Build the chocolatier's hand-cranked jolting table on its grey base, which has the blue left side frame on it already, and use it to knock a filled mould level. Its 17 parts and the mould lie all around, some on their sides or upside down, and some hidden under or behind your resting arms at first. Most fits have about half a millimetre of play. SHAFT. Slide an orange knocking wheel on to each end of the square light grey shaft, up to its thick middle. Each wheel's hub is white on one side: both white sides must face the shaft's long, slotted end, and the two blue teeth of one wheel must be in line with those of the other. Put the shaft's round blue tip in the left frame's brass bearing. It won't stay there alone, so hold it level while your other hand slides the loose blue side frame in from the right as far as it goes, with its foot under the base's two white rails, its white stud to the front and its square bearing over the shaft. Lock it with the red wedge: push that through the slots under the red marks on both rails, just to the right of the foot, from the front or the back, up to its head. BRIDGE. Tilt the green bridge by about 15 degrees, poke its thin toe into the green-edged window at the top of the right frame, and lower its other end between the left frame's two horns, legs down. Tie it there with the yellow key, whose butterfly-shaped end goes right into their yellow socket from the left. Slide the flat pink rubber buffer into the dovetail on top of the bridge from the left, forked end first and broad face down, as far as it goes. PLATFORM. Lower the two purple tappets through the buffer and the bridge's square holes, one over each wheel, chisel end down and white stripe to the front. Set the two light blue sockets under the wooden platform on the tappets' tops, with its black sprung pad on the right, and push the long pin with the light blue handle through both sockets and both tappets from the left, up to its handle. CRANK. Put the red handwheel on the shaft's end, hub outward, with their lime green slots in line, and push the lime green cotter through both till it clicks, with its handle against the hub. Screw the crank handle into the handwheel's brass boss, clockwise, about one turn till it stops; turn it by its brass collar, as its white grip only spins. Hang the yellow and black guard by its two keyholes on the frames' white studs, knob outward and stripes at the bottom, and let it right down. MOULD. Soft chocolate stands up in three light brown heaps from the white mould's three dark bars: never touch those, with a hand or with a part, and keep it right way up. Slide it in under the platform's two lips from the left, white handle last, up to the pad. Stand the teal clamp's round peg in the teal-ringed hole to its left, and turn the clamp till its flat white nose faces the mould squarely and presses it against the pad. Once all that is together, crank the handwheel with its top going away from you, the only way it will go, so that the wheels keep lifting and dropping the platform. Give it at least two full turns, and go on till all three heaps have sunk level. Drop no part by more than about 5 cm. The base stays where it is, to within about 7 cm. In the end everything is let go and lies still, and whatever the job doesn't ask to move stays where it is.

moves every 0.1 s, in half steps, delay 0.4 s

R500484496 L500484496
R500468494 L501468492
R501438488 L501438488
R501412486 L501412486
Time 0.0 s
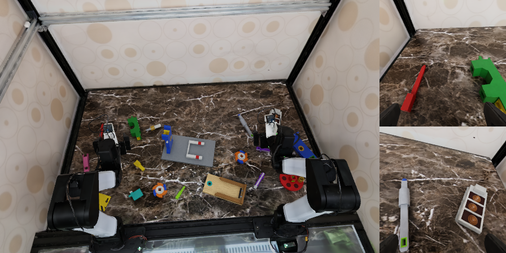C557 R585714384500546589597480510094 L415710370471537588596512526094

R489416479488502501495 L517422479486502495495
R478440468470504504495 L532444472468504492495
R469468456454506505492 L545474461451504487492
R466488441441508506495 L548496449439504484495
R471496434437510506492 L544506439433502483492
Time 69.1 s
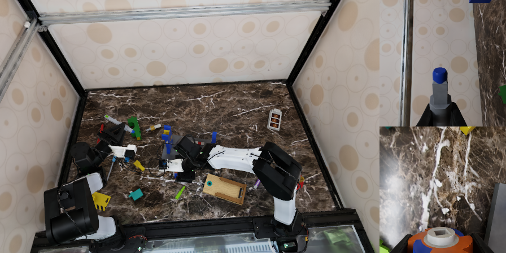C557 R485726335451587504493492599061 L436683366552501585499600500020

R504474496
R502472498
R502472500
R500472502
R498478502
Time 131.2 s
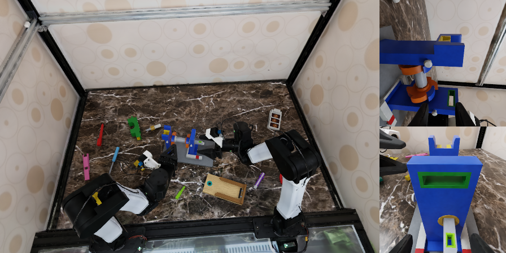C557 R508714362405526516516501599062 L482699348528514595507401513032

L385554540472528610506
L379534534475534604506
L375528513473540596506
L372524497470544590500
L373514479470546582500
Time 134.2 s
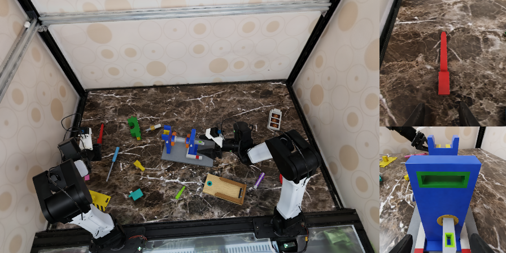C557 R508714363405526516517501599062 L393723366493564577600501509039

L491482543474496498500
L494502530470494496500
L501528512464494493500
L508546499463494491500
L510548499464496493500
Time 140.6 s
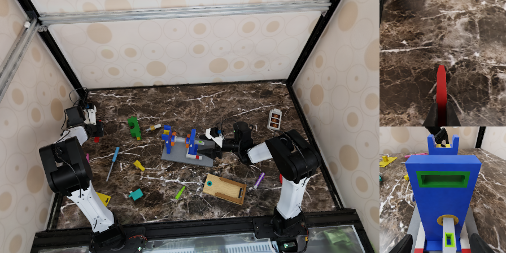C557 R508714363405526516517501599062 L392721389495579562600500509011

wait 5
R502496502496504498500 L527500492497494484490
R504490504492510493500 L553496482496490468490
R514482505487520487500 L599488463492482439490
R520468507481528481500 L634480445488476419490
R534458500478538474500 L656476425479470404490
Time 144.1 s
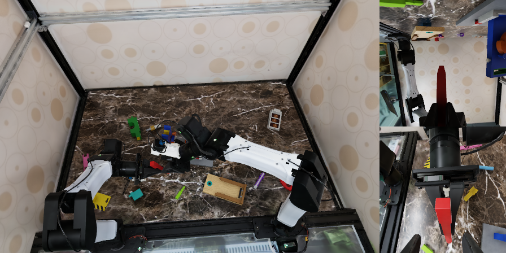C557 R475685326425566490494508599045 L474697327596527508492497600011

R496488500 L503504492492500497490
R498494500 L500502496
R500496500
R500496500
R500496500
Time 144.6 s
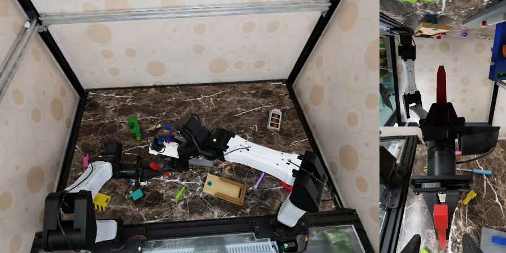C557 R474682326424564491494506600045 L475697324597525507492505600011

hold
hold
hold
hold
hold
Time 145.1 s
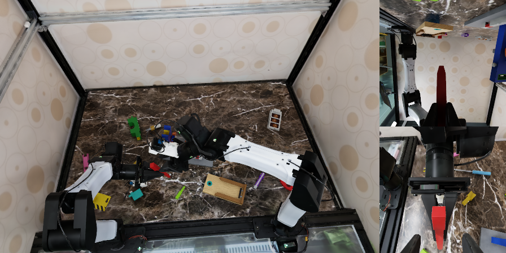C557 R473682326424564491494506600045 L475697324597525506492507599011

hold
hold
R494506496500498502500
R484514493500498504500
R486514493
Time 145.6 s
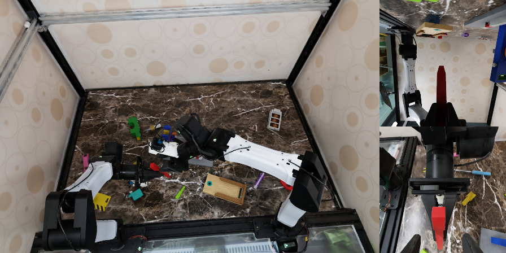C557 R473682326424564491494506600045 L475698324597525506492506599011

R484524493
R486534495
R486540497494500496500
R488544497494500496500
R490544499494502494500
R488540497496500496500
R490540497496500494500
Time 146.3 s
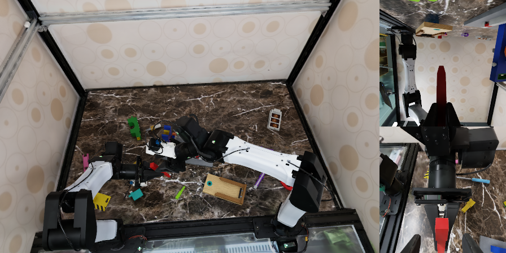C557 R470680325421561491492504600045 L475698324597525506492506600011

R492540499496500494500
R494538500496502494500
R496532500496502496500
R498530500496502496500
R500532500496502494500
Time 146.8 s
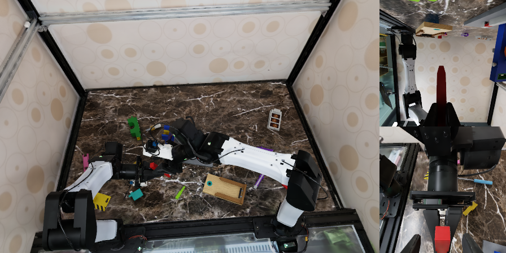C557 R468683324421561491492505600045 L475697324597525506492506600011

R502534500496502494500
R502534500496500494500
R502530498496500494500
R502520498496500496460
R502508500498500498460
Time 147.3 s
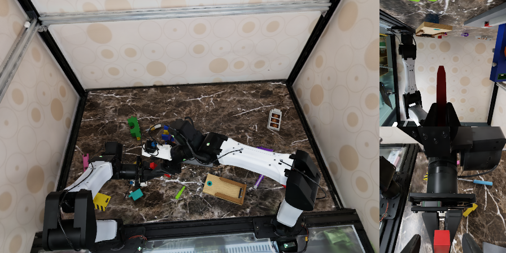C557 R467683325421560491492504600045 L475697324597525506492506600011

R502500500500500500476
R502500500500500500485
R502500500500500500485
R502500500500500500485
hold
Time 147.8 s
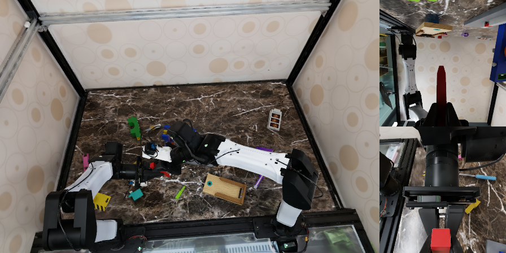C557 R467687325422562490493506600015 L475698324597525506492506600011

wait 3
L500500500500500500514
L500500500500500500514
L500500500500500500511
R500494500
R498492500
R498492500
R498492502 L494498500
R498492500 L486496499
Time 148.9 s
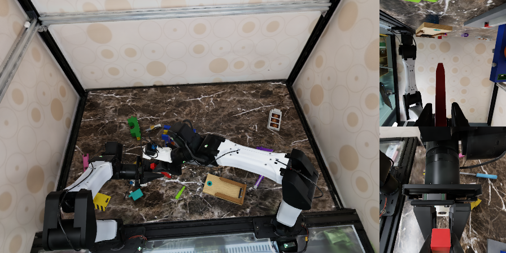C557 R467688324423563490493507600015 L475698324597525506492506600023

R498492500 L476494498
R498492500 L470494496
R498494500 L473494488
R500492500 L479496483
R498494500 L481496481
R498494500 L481498485
R500494500 L481498487
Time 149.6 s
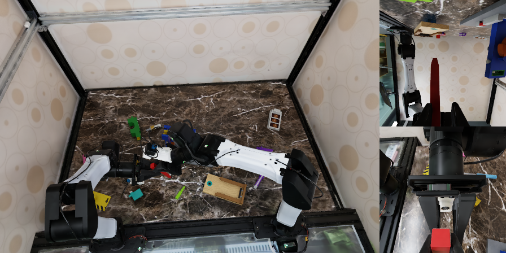C557 R467688324423563490493507600015 L471696326597525507491505600023

L483500485494502502500
L489502483494502504500
L493504483494502504500
L497504486494502504500
L497504488494502504500
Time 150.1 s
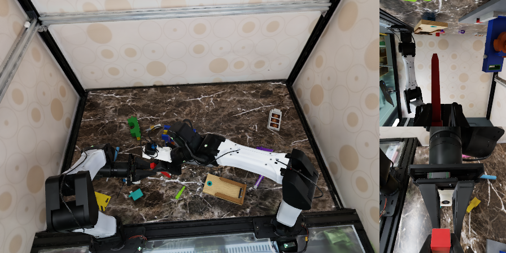C557 R467688324423562490493506600015 L467695325597523508491503600023

L497504490492502503500
L497506490494500504500
L497504492494500502500
L496504494
L498502494
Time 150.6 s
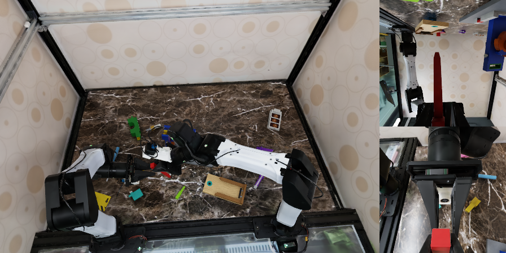C557 R467688324423562490493506600015 L467695324597524507492504600023

L500502496
hold
hold
hold
R510512503515492493490 L500504502508502503500
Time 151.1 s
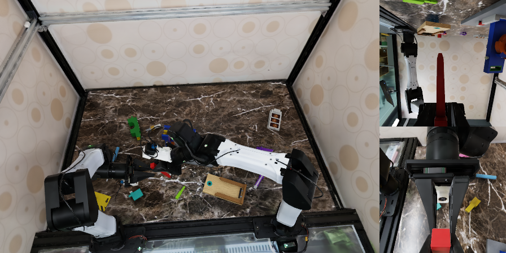C557 R467688324423563490493506600015 L466695323597525506492506600023

R522528504527486484490 L498504504518504503500
R544552507548470471490 L493506512537506509500
R560570508565458460490 L489508517553510514500
R572582507572446451490 L484508525569512519500
R578586507572440445490 L482506531581514522500
R578586505566434440490 L477502539593518525500
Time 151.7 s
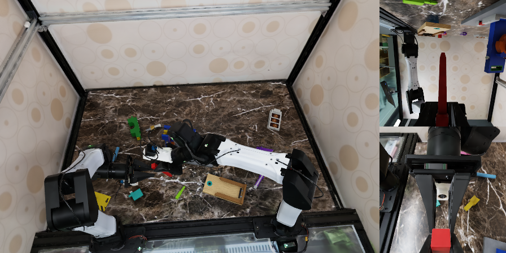C557 R470690325426567492488499599015 L466695323596526506493501600023

R580590508560432438490 L475498544600520527500
R578592507553432436490 L471498548606522531500
R578600505545434433490 L470496550610522534500
R578596503537438432490 L468494554614524538500
R576584503533440436490 L466490558617526540500
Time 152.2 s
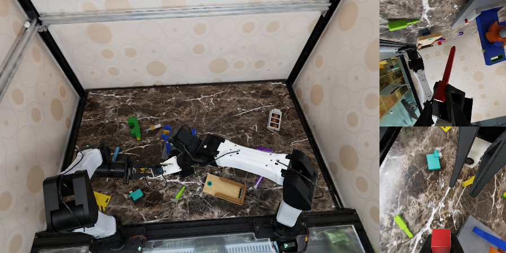C557 R481699326447585502453468582015 L463698327594532509503464593023

R572570505526442440490 L461488563617528544500
R570562505522446441490 L459484565617528546500
R566558503518448445490 L457480567617530550500
R566558501516450445490 L455476569619530552500
R562560496512454449490 L453470571616530556500
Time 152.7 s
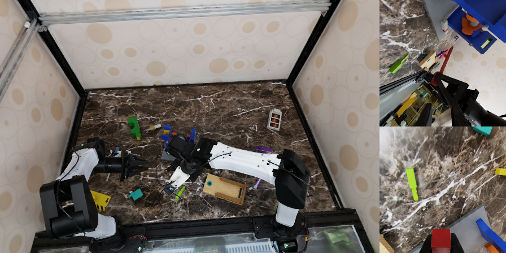C557 R492710328474596511419472552015 L458698333589542518525422558023

R559566492507458450490 L453466573616530558500
R547574487503470460490 L451458573616532560500
R541582481500480468490 L449454575614532564500
R537578481498488474490 L447448576614532566500
R529570484498492478490 L445442576611532570500
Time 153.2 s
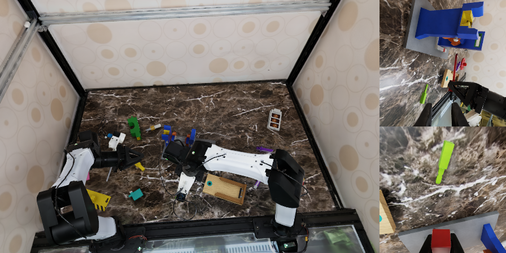C557 R498714329490598518404486526015 L452697341581550531552415503023

R523554490499494482490 L443434576611530574500
R525546492499494482490 L443428574611530576500
R529544490497496480490 L449430565596526567500
R531542490497496480490 L458434557580520556500
R531542490497496480490 L471444548559514540500
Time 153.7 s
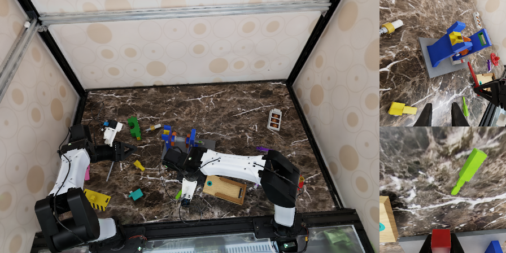C557 R499720327494598518402491519015 L444693350570555545571448453023

R531542490497496480490 L479452537544508527500
R529536492497496482490 L484454533535504520500
R521522493497496488490 L486454529531502516500
R512508497498498494490 L488454529529502514500
R508500497 L488454529529502512500
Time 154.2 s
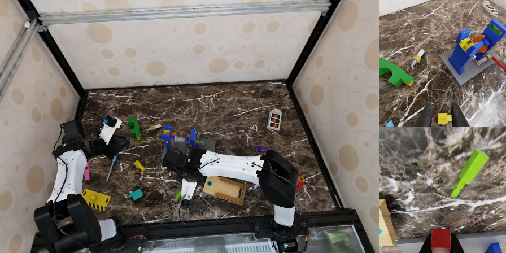C557 R500723327497598518402494519015 L438689355562555555573485433023

R506500498 L490458525525502510500
R506500498 L493472520518500507500
L495486512510500503500
L498496506
hold
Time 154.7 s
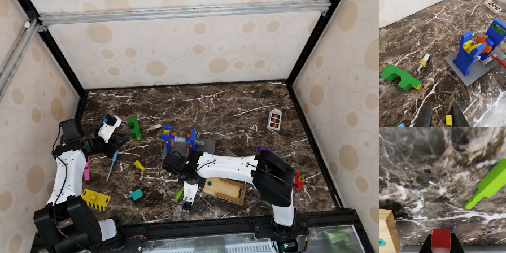C557 R503726326502598518401499517015 L437685357560553560573495431023

hold
hold
L502502498
L502502498
L502504498
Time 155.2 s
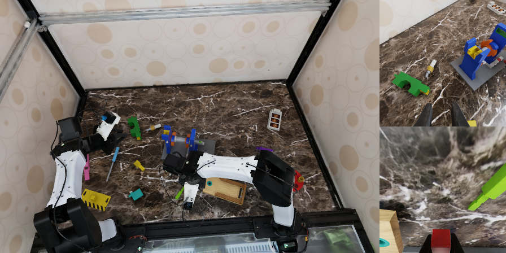C557 R503726326503598517401500517015 L436683359559551562573500431023

L502504498
L502502498
hold
L502502498
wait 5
R498504500
R500512502
R500512502
R496514504
R490516505
R490518505
R490520505
R492520505
R492520505
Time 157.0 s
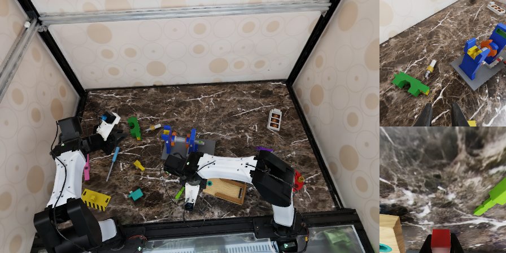C557 R504728325503598517401500517015 L436683359559551562573500431023

R493520508
R497520508
R497520508
R499518508
R499518508
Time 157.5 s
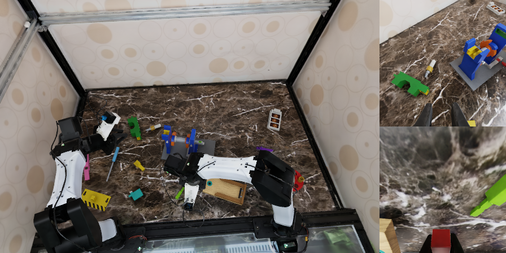C557 R503728326501598518401498517015 L437683359559551562573500431023

R499518508
R500518506
R498518506
R500514504
R498508504
hold
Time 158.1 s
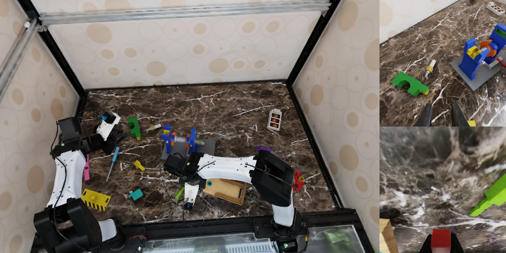C557 R503729326501598518401498517015 L437683359559551562573500431023

hold
hold
hold
R500502502
R502502506
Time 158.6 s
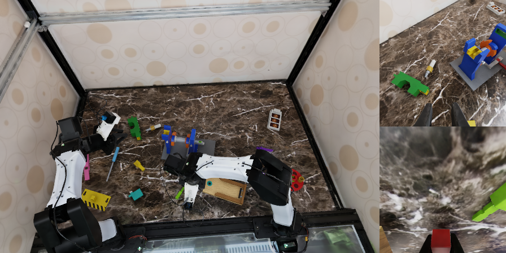C557 R503731327502598518401499517015 L437683359559551562573500431023

R501502508
R501502510
R503502512
R503500514
R503500514
R501500514
R499500514
R499500512
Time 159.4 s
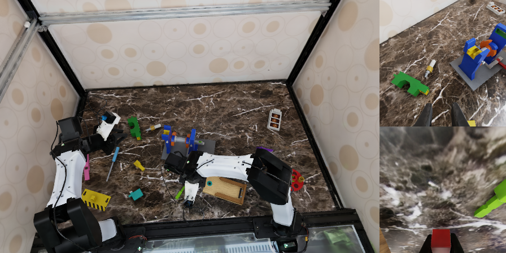C557 R504731329502598519401499517015 L437683359559551562573500431023

R501498512
R501498514
R501500518
R502500522
R502500528
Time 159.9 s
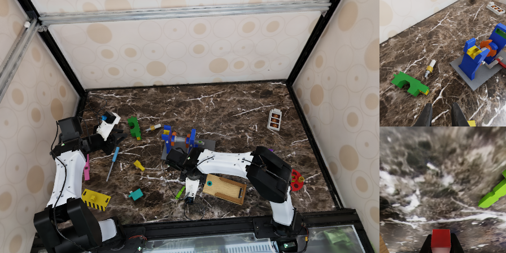C557 R504731332503598518401499517015 L437684359559551562573499431023

R504502532
R503502536
R503502542
R505502546
R500500500500500500490
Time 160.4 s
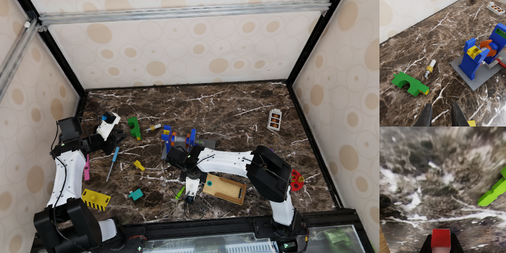C557 R504731332502599515401500517015 L437684359559551562573499431023

R500500500500500500490
hold
R500500504
R501498518508502505490
R504498532512504507490
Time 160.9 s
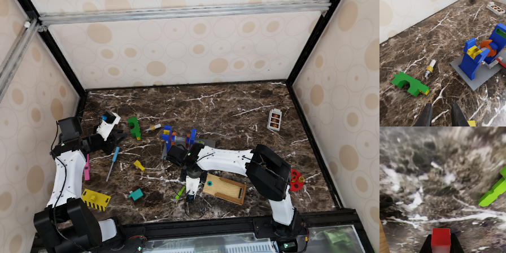C557 R504731332502599512401500516015 L437684359559551562573499431023

R503498542516504503490
R504498554520506499490
R504496552519506493490
R502494552517506489490
R502494552519506493490
R502490552520506497490
R503490544518504505490
R503492536516504507490
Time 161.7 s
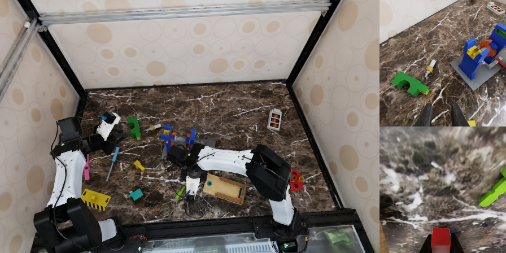C557 R504731332503599512401501516015 L437684359559551562573499431023

R504492530513504509490
R502492528513504511490
R500492522510502507490
R497490508504500504490
R495488488498498502490
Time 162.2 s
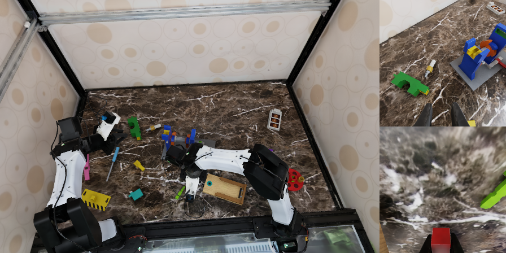C557 R504732332503599512401501516015 L437684359559551562573499431023

R495488486
R495488486
R497488488
R497488488
R497488488
R497488488
R497488488
R497488490
R499488492
R498488494
R498490500
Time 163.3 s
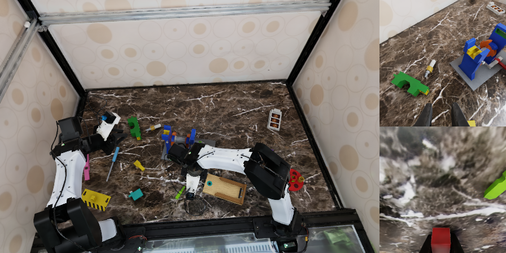C557 R505733335502599515401499517015 L437684359559551562573499431023

R498492504
R498492506
R498494506
R498494506
R498494506
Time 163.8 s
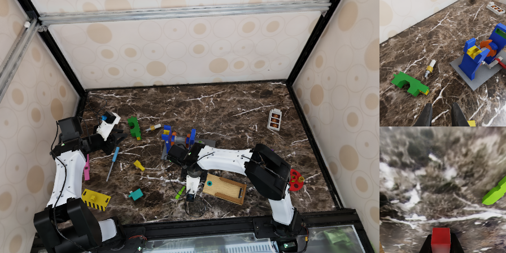C557 R505732333502599513401499516015 L437684359559551562573499431023

R498494506
R498494506
R498494506
R498494506
R498494506
R497494508498500502490
R497494510494500502490
R497494512
R497496516
R498498522
R498500528
R500502530
R499504536
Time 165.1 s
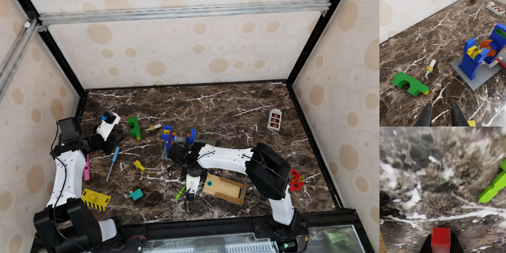C557 R504731333501600509401499517015 L437684359559551562573499431023

R501506542506498498490
R501506544506498500490
R501508548508498499490
R500510554508500501490
R498510554510500501490
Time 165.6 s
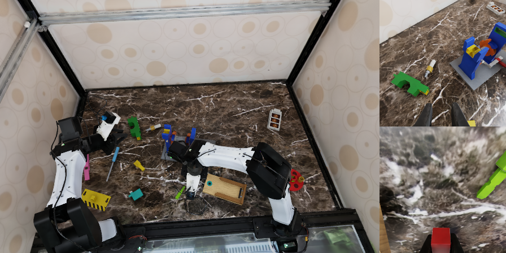C557 R505730333500600507401499516015 L437684359559551562573499431023

R500512558510500499490
R500514562512500499490
R500500500500500500490
R500500500
hold
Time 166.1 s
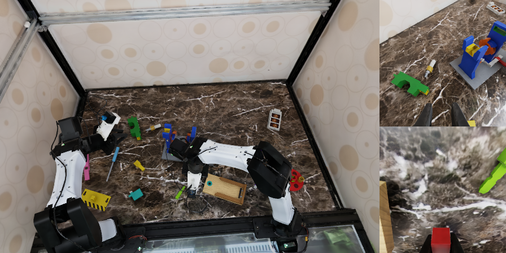C557 R505729334500600505401500515015 L437684359559551562573499431023

R500502504
R505512516510496503490
R512524531520492503490
R511522543522494498490
R506514553523496492490
R501502550519500493490
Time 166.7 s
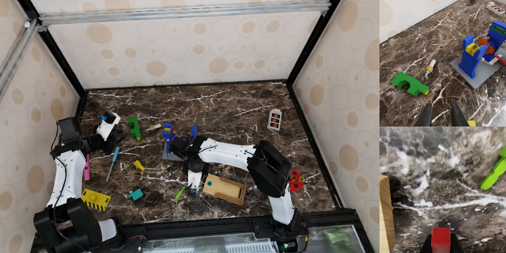C557 R506729334500600504401500516015 L437684359559551562573499431023

R501500548519500493490
R503500548518500499490
R505500548520500505490
R503502538516498505490
R506504530512498505490
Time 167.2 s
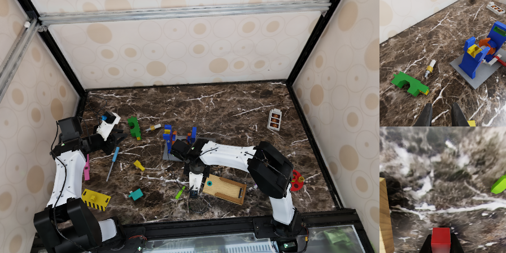C557 R507731335501600508401500514015 L437684359559551562573499431023

R502502524508498507490
R503502520506498506490
R501500514504498504490
R497500510500498502490
R496500504498498500490
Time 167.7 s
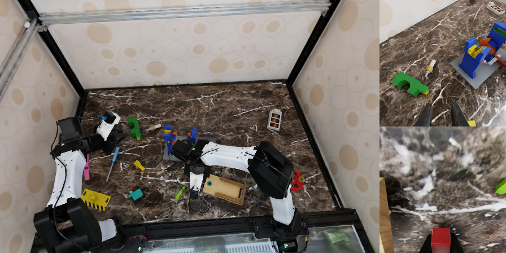C557 R507731335500600510401499513015 L437684359559551562573499431023

R494498502
R496498504
R496498504
R496498504
R494498504
R494498504
R494500504
R496502504
R494502504
R494502504
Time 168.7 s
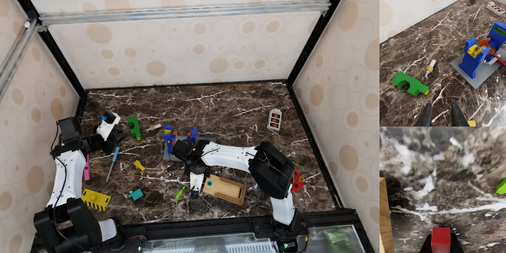C557 R507731335500600509401499512016 L437684359559551562573499431023

R494502504
R494502504
R494504504
R496502502
R498502502
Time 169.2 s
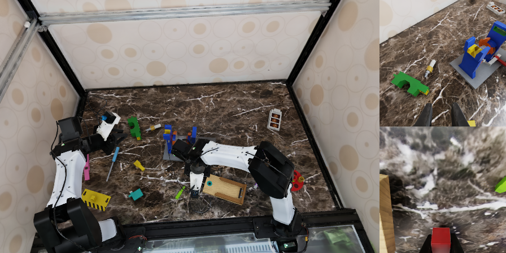C557 R507731335500600509401499512015 L437684359559551562573499431023

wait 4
R500504502
R500504500
R500506500
R500506502
R500506502500500500514
R500506500500500500513
R500506500500500500511
R515510491496502494500
R523512486493502491500
R523512484493502491500
R523504486493502491500
R521496485493502491500
